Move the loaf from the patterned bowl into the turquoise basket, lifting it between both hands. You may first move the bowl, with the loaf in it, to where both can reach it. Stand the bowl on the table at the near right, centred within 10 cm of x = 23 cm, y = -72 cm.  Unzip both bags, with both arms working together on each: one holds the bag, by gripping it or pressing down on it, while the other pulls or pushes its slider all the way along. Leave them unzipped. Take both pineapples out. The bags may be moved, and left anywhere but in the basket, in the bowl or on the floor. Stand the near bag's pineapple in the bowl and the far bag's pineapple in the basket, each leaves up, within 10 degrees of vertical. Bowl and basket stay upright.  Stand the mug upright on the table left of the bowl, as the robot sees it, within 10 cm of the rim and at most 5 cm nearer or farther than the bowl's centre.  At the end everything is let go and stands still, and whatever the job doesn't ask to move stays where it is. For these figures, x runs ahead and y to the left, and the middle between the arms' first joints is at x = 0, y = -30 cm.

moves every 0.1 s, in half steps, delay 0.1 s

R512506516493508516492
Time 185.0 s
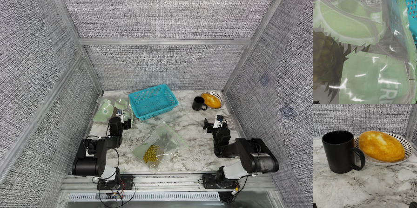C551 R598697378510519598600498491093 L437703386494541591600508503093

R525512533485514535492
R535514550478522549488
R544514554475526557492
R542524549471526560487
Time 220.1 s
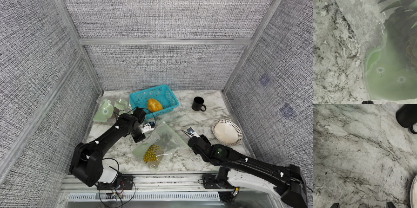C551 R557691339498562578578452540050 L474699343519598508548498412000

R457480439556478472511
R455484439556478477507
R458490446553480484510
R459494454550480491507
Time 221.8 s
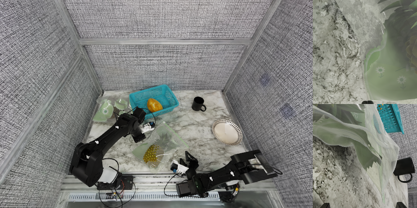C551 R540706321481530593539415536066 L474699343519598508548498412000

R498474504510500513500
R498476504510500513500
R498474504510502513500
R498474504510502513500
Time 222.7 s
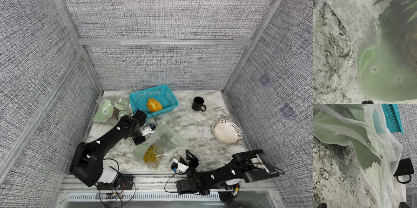C551 R542707325482529594537414534073 L474705338517599504546496411000

R464478552505496518500 L515544511509496495500
R458478551505496519500 L513540519511496496500
R463480540505494519492 L513530521509496495500
R466476528505494519492 L513524521509498495500
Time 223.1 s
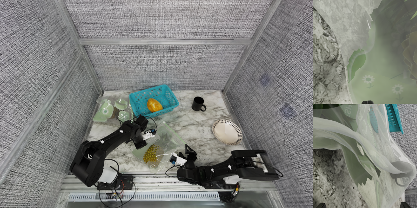C551 R540708334483529594538413533072 L475712337517598505547496412000

R472474514505494518484 L510512517506498496500
R482476507503498517484 L508506517506498496500
R489478504503500517486 L507502514505498498500
R494480504503502517494 L506502511
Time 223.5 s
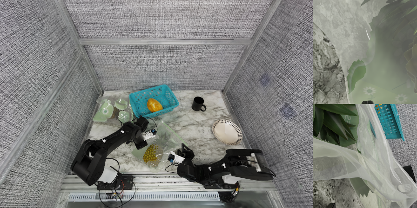C551 R537707335480528594537414534051 L476714338518598507547498412000

R496480505504502515500 L505502509
R498482504502502514500 L503502508
R498482504502502514500 L503502508
R500482504502504514500 L503502508
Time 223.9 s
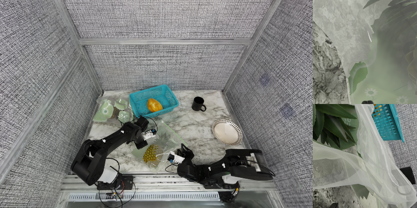C551 R537707335479528594537414534049 L476714338518598508548498412000

R500482504502504514492 L502502505
R500482504502504514492 L502502505
R500482504502504514487 L502502505
R500482504502504514491 L502502505
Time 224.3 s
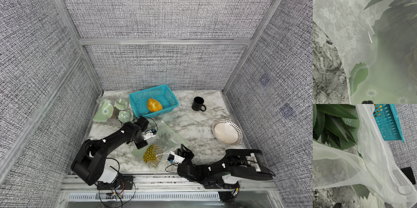C551 R537707335479528594537413534038 L476714339518598508548498412000

R500482504502504514495 L502502505
R500482504502504514500 L502502505
R500484504502504514500 L502502505
R501488503501502512500 L503502503
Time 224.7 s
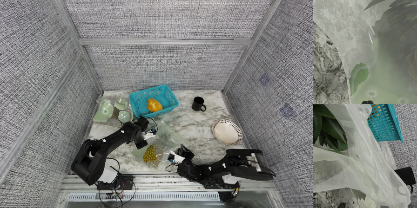C551 R537706335479526594540415533034 L476714339518598508548498412000

R501492503501502507492 L501500503
R502494501500502504492
R500496500501502503487
R500496500501502503491
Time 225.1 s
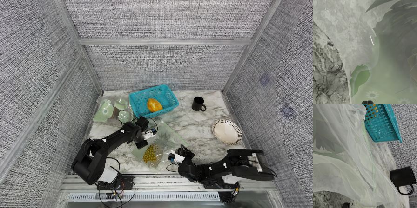C551 R537705335478526594542416533023 L476714339518598508548499412000

R502498501502502501495
hold
hold
hold
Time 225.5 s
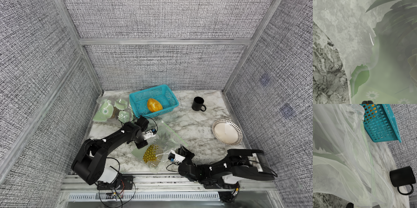C551 R537705335478525594543416533019 L476714339518598508548499412000

R500500500500502500492
R502500501500502500492
R500502500500500500490
R498502499498500499494
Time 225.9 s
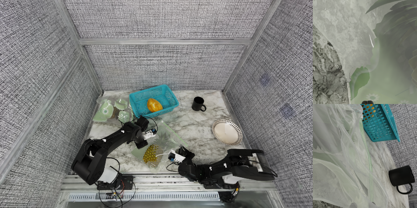C551 R537705335479525595544416532010 L476714339518598508548499412000

hold
hold
hold
hold
R489498515499492502495 L497500492
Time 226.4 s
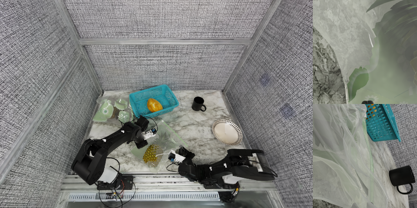C551 R537705335479525594543415532008 L476714340518598509548500412000

R480498530499486502495 L494500489499496497500
R470496544499478502495 L489500484499494497500
R462496551501472503493 L490502478495494496500
R460494550502468505493 L496506470493494497500
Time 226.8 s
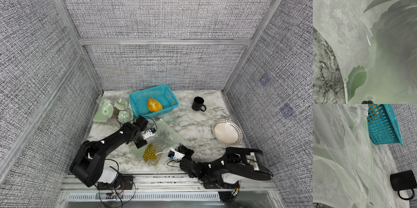C551 R535705341475527593540415535007 L474713341517597514551504414000

R459494548502464505494 L501508463488494497500
R464492543501460507494 L512510457486494496500
R467492540499458506494 L523512453486494496500
R473494536499456506494 L534514447485496495500
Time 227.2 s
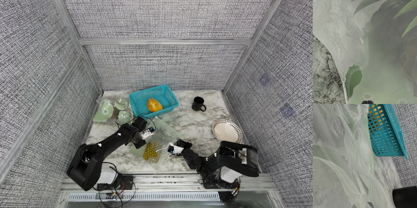C551 R533706350464528589534415540007 L473712340515597518556506417000

R475494531501456507494 L542514444484496493500
R480494526501454507494 L552516442484496491500
R485494520500454509494 L557516440483494490500
R492494514499454508494 L568518440483494488500
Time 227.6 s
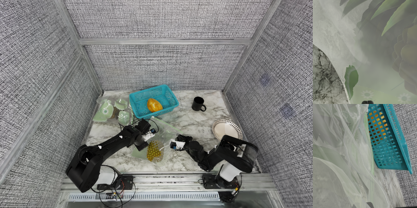C551 R534705357449528582527415546007 L476712336511598519559509420000

R495494511499456508494 L575516444484494486500
R499494508499456508494 L583516447484494486500
R498490505503454508495 L581512459488490488500
R500492504501454507495 L587512462488490488500
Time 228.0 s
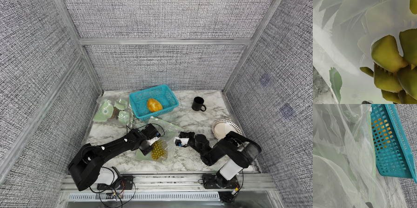C551 R538706361437529572521417551006 L485712330512598517562506422000

R502492505501454507495 L591512463490490489500
R506494501501454507495 L595512463490490489500
R510496498499456506495 L599510465490490489500
R512498492499458506495 L600510466490492487500
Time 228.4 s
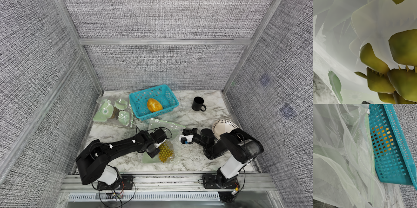C551 R542705365427527562514417553005 L495712326510598517565506425000

R515498487498460504496 L600510466490492487500
R516500483498462504496 L601510464492492488500
R519502478498462504496 L604510463492494488500
R520504474498462505496 L604512463492494488500
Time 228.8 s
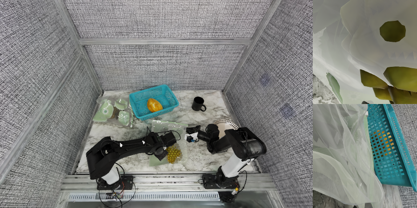C551 R548705367420527553507416554005 L506712323510598517568506427000

R520506474496462505496 L603512465493494486500
R508506473496468505496 L563494477493496486500
R493508471493476506496 L522476490493496486500
R487508470493482506496 L491458509495492487514
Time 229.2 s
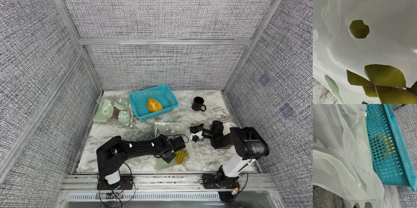C551 R552705367415526546502415553005 L514712319511598515570503428000

R487508470493484506496 L473440527497486488506
R488508473493486506496 L464430552500476489506
R487508475493486506496 L461430564501470492500
R489508475494486504496 L474442554502474495500
